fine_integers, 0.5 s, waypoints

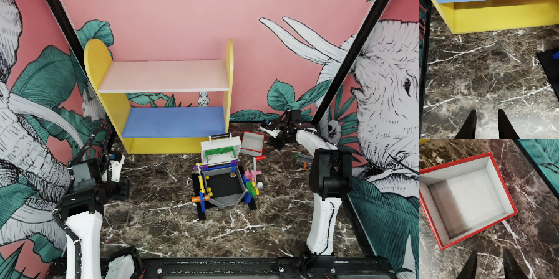R 537 -264 81, 48 30 -83, 75 -63 20, 28. L 237 336 223, 64 -6 -77, -10 -99 0, 24. Camera -112 36 878, 64 0 -77, -1 -100 0
53742,-26383,8147,-26383,-13160,-9052,2766,23727,33554,22268,29205,-1488,10621,2364

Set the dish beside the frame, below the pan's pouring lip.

50993,-20997,8246,-22779,-16254,-6251,2888,23752,33548,22293,29198,-1512,10620,2372
